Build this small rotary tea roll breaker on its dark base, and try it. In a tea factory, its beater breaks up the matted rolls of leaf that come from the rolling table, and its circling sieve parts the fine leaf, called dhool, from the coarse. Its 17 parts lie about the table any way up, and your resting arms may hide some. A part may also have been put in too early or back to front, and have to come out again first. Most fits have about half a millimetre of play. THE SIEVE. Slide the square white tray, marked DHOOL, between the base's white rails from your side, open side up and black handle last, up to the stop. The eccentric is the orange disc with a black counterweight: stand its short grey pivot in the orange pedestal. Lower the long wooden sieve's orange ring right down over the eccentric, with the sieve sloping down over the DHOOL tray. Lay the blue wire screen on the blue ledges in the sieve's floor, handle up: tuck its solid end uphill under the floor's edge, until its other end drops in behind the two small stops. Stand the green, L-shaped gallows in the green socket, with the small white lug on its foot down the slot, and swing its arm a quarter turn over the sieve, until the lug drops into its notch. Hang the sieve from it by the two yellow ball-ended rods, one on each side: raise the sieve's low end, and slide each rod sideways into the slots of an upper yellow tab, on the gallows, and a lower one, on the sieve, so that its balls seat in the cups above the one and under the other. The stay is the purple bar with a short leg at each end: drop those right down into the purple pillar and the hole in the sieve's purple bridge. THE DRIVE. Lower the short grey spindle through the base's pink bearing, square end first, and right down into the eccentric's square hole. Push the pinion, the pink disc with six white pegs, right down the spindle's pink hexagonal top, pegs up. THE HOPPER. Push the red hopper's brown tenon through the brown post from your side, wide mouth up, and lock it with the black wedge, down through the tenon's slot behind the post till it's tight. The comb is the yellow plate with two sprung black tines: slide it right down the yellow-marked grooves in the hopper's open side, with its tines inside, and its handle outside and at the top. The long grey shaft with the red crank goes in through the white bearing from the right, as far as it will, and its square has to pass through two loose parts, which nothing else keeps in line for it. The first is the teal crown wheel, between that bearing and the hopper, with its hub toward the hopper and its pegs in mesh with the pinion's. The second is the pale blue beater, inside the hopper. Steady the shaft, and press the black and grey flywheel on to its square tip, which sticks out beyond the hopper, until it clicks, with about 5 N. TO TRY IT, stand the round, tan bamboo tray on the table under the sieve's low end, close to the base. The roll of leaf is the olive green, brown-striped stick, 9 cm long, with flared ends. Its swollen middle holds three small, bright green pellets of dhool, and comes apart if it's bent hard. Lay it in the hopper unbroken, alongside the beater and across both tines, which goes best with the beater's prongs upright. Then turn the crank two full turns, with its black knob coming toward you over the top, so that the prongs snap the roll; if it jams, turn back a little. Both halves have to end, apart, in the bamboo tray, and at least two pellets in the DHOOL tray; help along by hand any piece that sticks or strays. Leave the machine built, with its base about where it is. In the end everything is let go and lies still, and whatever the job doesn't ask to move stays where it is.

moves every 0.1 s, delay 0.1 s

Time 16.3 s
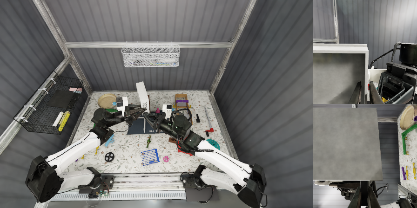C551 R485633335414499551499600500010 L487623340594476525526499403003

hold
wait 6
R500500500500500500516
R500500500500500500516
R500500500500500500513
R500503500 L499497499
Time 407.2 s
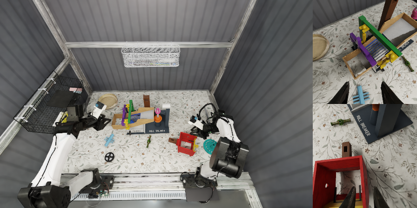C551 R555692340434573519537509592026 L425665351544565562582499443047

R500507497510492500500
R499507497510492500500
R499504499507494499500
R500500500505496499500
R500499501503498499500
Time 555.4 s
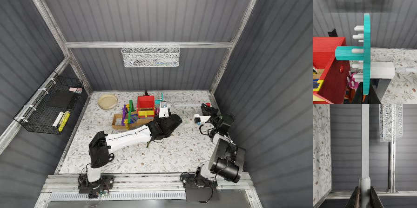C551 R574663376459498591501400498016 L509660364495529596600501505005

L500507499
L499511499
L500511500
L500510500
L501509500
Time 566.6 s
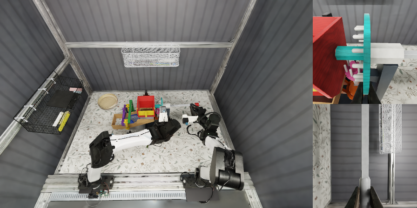C551 R555663376457498590500400498015 L508670363495529596600500505005

R494500499
R494500498
R493501498
R493501498
R494501498
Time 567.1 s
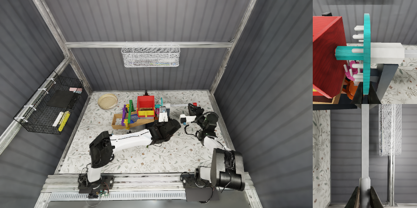C551 R552663376457498590500400498015 L508670363495529596600500505005

R494501498
R494501498
R494501498
R497501499
hold
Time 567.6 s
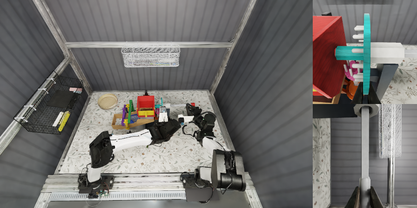C551 R549663376457498590500400498015 L508671363496529595600500505005

hold
hold
hold
hold
hold
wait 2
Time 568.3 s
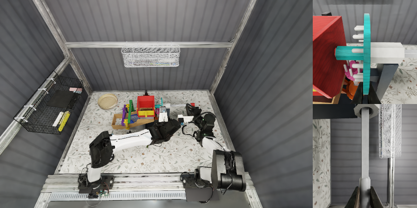C551 R549663376457498590500400498015 L508671363496529595600500504005

hold
R498500500
R496500500
R494500500
R493500500500501500490
R493500500
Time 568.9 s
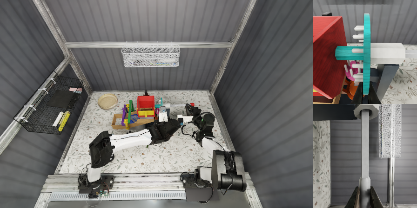C551 R548663375458498591500400498015 L508670364495530595600501505005

R494500500
R497500501
hold
hold
hold
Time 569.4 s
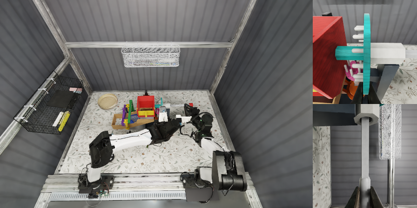C551 R546663375458498591500400498015 L508670364495530595600501505005

R500499501500500500523 L500501500500499500514
R500499500500500500523 L500501500500499501512
R500499500500500500519 L500501500500499501510
L501502500
R498499500 L502503500
R498499499 L501504499
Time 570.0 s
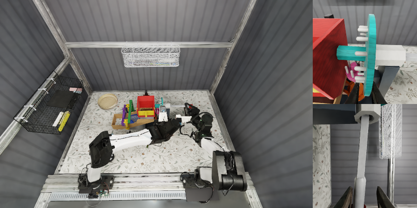C551 R546663376459498591500400498036 L508669364495529596600500506016

R498498499 L501505499
L501506499
L501506500
R499498500 L502505500
R499498500 L502505500
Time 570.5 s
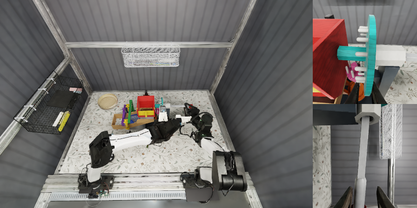C551 R546663375459498591500400498036 L508669364494529596600501506016

L502505500
L501505500
L501505501
L501504501
R505499490 L501501490
R510499479 L502498479
R514501471500500500506 L502494468
R515506469498500501506 L501488463
R511509478496499503500 L496486471500498499531
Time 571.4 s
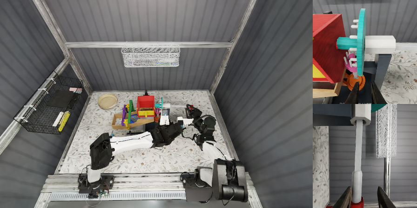C551 R549660369459495591499400494040 L510671357496530595600502504016

R506514485493498505500 L491485481499497498531
R504516490489498511500 L486487489498495497517
R503516491487498517500 L484488491497495496500
R504515491485498522500 L483490491497494495500
R505515492484498525500 L483493489496495496500
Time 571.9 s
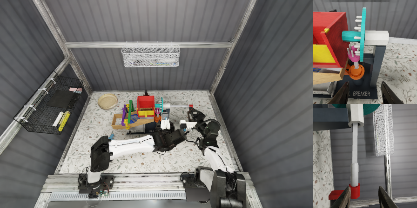C551 R551660363457495590511401500042 L510668350494533594600499507047

R506515492483498526500 L483494486495495495500
R505514492483498527500 L483494485494495495500
R505514492483498527500 L480496483491494493500
R505514493482498528500 L477498481490494493500
R506515493482498528500 L469502476486492491500
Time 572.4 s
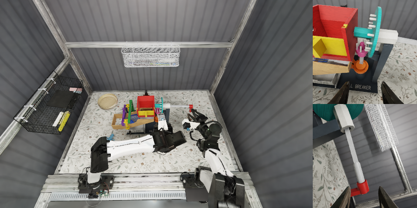C551 R552661361456496590537408514042 L506668345491538592599494513047

R506515494482498528500 L461504471484491489500
R506515494483498527500 L454502469482489487500
R505514495484498525500 L449503469482489486500
R505513495487498521500 L454506474484490490500
R504511496488498520500 L454512476484491492500
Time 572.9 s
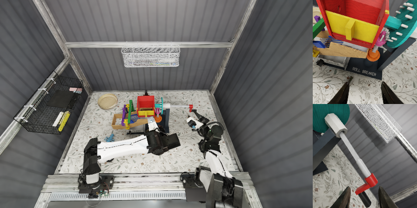C551 R554663359455498589562427529042 L495669337488555583595482525047

R505511496488499520500 L454515478484490492500
R505510497489499518500 L453516479484491492500
R505511497489499518500 L451514481484491491500
R505511498488499518500 L450514484484490491500
R505512498488499518500 L451516484484491491500
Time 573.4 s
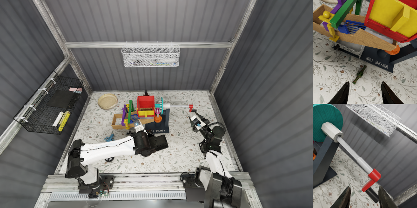C551 R555665358454498589576447538042 L478674329487570570589477539047

R506512498488499518500 L453518485485491491500
R506512499488499519500 L453520486485492490500
R506512499488499519500 L455521487485492490500
R505512499488499519500 L456521489485492489500
R505511499489499518500 L458521491485493489500
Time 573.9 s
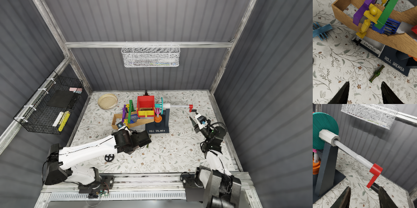C551 R557666358453499588584468544042 L460681327488582556580475555047

R505511499489499518500 L458522491484494489500
R505510499491500514500 L472516492488498492500
R505510499491500514500 L474517492488500493500
R505510499491499515500 L472520494488500492500
R506511500490499516500 L463524495486498492500
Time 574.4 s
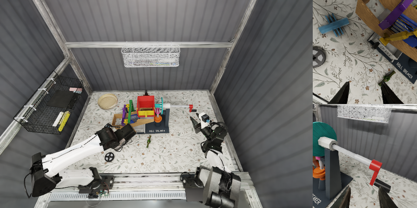C551 R557667358453499588587486547042 L447686326491589544571474566047

R506512500489499518500 L461523496486497490500
R506510500488499519500 L466522497486499489500
R505509500489499517500 L474520497487501490500
R506509501489499518500 L476521499487502489500
R506509502489499519500 L476521501487502488500
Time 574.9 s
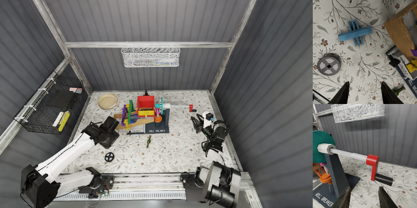C551 R559669358451499587587512549042 L429693329497596528558479579047

R506507502490500517500 L478521500488502489500
R506506502490500517500 L478523502487502489500
R506504503490500518500 L479524505487502487500
R507505503491500516500 L480521506488501488500
R507505505490499518500 L480518511488500486500
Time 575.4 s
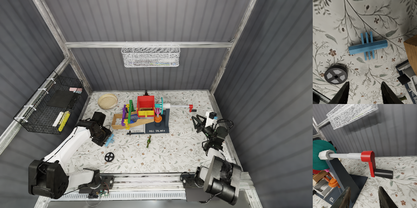C551 R560672359451500587581537546042 L416703332506599509547489588047

R507503505490499519500 L481514517490499485500
R506501505492499516500 L487509514493500487500
R507499506491500517500 L490509509492499489500
R508498507491500518500 L495506506493500489500
R509500509489500521500 L494506508492498489500
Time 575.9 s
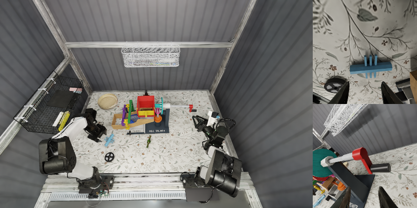C551 R561673361449501586571557541042 L408708339516599500541493591047

R509502509487499523500 L493507505490497489500
R507500507491499517500 L499504498492499491500
R507498506492500516500 L501502497493499491500
R506498506492500515500 L502501496493499491500
R506499507492500514500 L500501497493498491500
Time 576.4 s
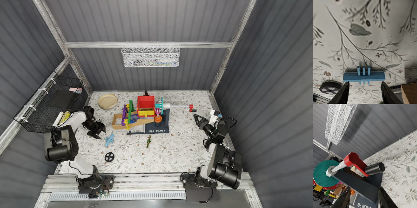C551 R563674363448500586553579532042 L404711345523597494537497593047

R507500508491500516500 L502500495494499493500
R507502509490500518500 L505498490495500494500
R507502507491500515500 L507497489496500495500
R506501507491500516500 L506497490496501495500
R506499508491500517500 L506497490496501495500
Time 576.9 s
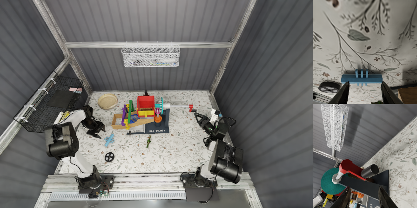C551 R564675366448501585536591521042 L403712346526596492535499594047

R506501508492500515500 L506497490496500495500
R505501506495500510500 L505498491497500496500
R504499503498500504500 L503499494498500497500
R504498502 L502500496
R504498502 L501501497
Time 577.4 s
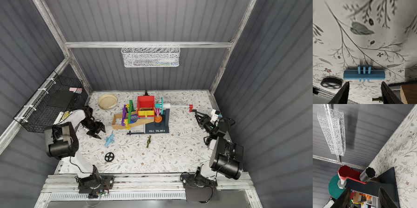C551 R565675367447500585524596514042 L405711344529595489536500593047

R504499501
R503500501
R502501501
hold
hold
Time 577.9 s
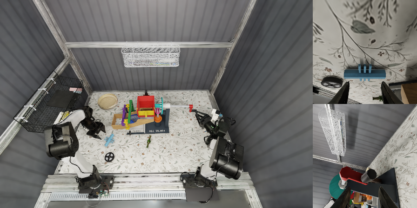C551 R565675368447500585523596514042 L405711343530595489536500593047

hold
hold
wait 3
R501500503497500506500
R502501505493499512500
R502501505492499513500
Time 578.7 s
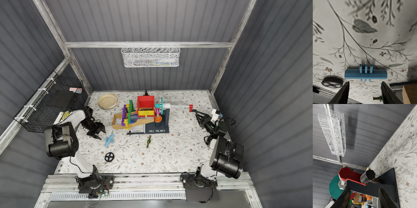C551 R566675368447500585520597513042 L405711343530595488536500593047

R501500506490499516500
R500499506488499519500
R500500505490499516500
R499501503493499512500
R499501501496499507500
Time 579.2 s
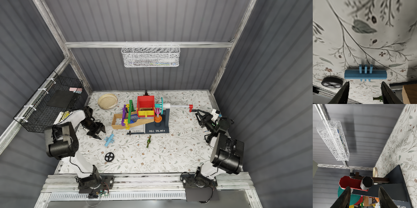C551 R567675371447500585504600502042 L405711343530595488536500593047

R498500500497499504500
R498499499498499503500
R498499499
R498500499
hold
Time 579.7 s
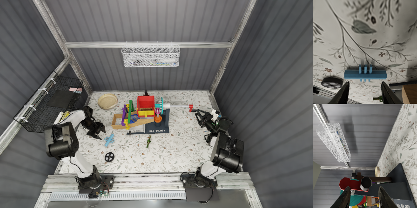C551 R567675371447500585500600501042 L405711343530595489536500593047

hold
hold
L502508500
L504514499
L505517499
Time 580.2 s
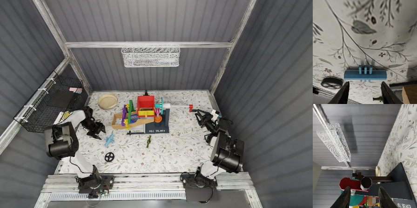C551 R567675371447500585499600500042 L405712343530595489536500593047

L505517501
L505515503
L505515503
L506514502
L506514501
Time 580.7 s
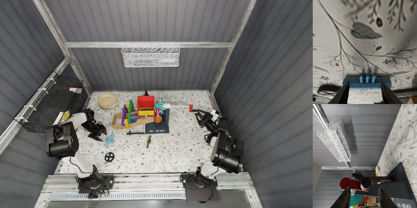C551 R567675371447500585499600500042 L406717342529595490536499593047

L506515501
L506515500
L505513501
L504509500
L504507500
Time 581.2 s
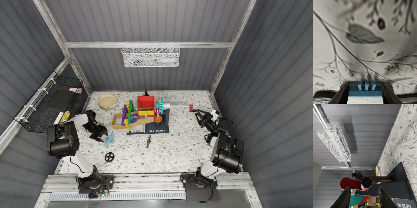C551 R567675371447500585499600500042 L407720342529595490536499593047

L504506500
L504506499
L504505499
L504504499
L502502499
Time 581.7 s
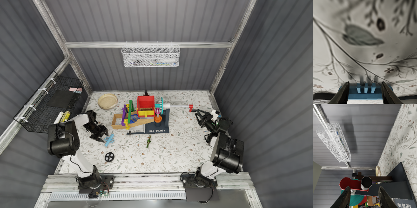C551 R567675371447500585499600500042 L407721342529595490536499593047

L501501500
hold
L500500500500499499460
L500500500500500499460
L500500500500500499472
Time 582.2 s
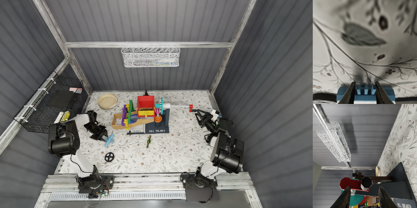C551 R567675371447500585499600500042 L408721342530595489535500594026

L500500500500500499475
L500499500500500500475
L500499500500500500475
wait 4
R500498499
R500496497
R500494497
R501495496
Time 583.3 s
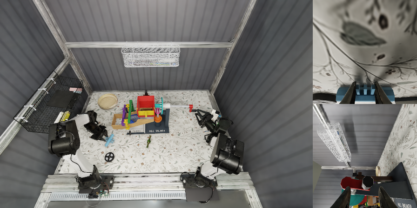C551 R567674370447499585500600501042 L408722342530595489535500594026

R502496496
R502497496
R502499497
R502501499
R503503500
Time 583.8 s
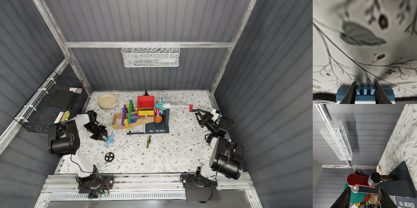C551 R566672369446499584500600501042 L408722342530595489535500594026

R503503500
R503502500
R503502500
R503501500
R502501500
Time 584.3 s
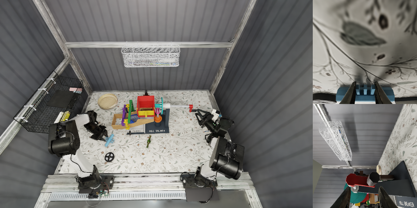C551 R566672369446500584500600500042 L408722342530595489535500594026

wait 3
R496503507
R493506512501500500500
R492506514
R492502515
R495495514504502498500
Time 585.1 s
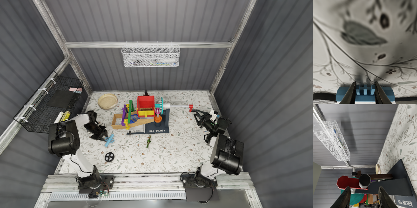C551 R564676371445502583498600497042 L408721342530595488535500594026

R497493515505503498500
R497493515505503498500
R497494515505502498500
R497494514505502498500
R498493513505502498500
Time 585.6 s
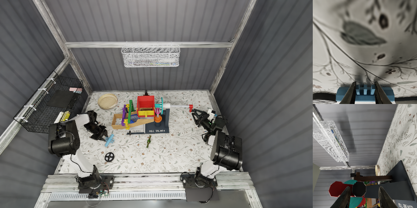C551 R562678374445502584498600497042 L408721342530595489535500594026

R499492511505502498500
R500491509504502498500
R500491507504502498500
R500491507504501498500
R500492506504501499500
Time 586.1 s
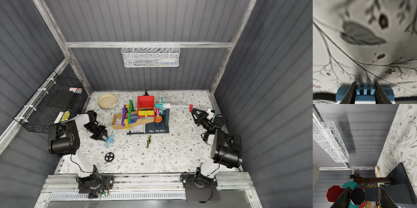C551 R562678375446501584499600498042 L408721342530595489535500594025

R499492506504501499500
R500494505503501499500
R500496503
R501498502
hold
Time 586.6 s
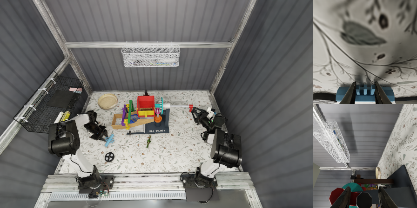C551 R562676377447499585500600501042 L408721342530595489535500594025

hold
R500500500500500500492
R499500500500500500492
R499500500500500500484
R500500500500500500484
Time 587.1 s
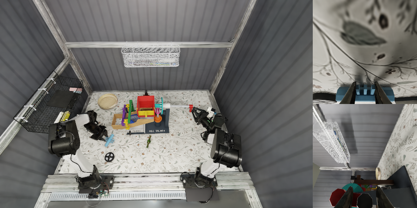C551 R562676377447499585500600501032 L408721342530595489535500594025

R500500500500500500484
R500500499500500500486
R500500499500500500488
R500502499499500500489
R500503499499499500493
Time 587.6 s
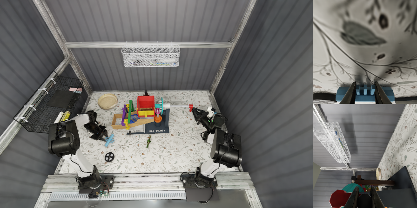C551 R562675377447498585500600502017 L408721342530595489535500594025

R500503499499499500493
R500503499499499500493
R500503499
R500503499
R500503499
R500503499
R499503499
R498503499
R498503499
R499503499
R499503499
R499503499
R499503499
R499503499
R499500500
R499497500
R500495500
R500492500
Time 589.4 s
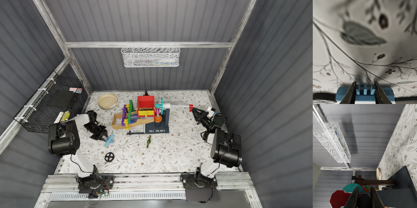C551 R562675377447499585499600501017 L408721342530595489535500594025

R500490500
R500487500
R500486500
R501486500503501498490
R501486500504501498490
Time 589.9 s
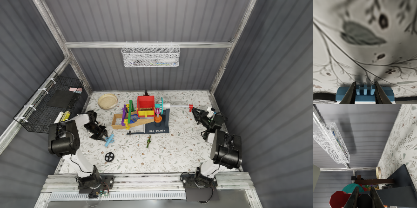C551 R562676377446501584498600498017 L408721342530595489535500594026

R501486500504501498490
R501486501504501498490
R501486501504501498490
R501487501504501499490
R501489501503501500490
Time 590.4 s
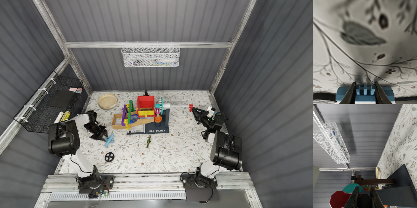C551 R562674377446501584500600499017 L408721342530595489535500594026

R501492501
R501493501
R501494501
R501495501
R501496501
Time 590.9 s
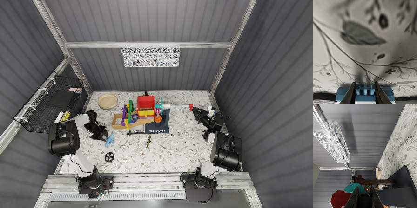C551 R562673377446501584501600500017 L408721342530595489535500594026

R501496501
R501496501
R501496501
R501496501
R500496501
R500497501
R500498501
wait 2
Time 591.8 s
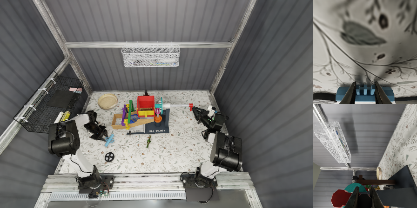C551 R562673377446500584500600500016 L408721342530595489535500594026

hold
hold
hold
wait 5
L500489500
L500477500
